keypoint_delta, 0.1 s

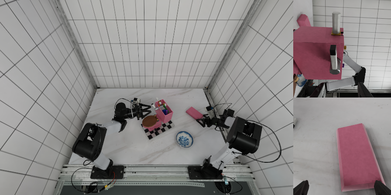R 430 823 478, -54 59 60, 82 20 54, 92. L 15 646 442, 97 -3 23, -4 -100 4, 46. Camera 882, 0 76 64, 100 0 0

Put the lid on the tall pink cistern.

R514509510497498502497463526 L500500500500495500500504500
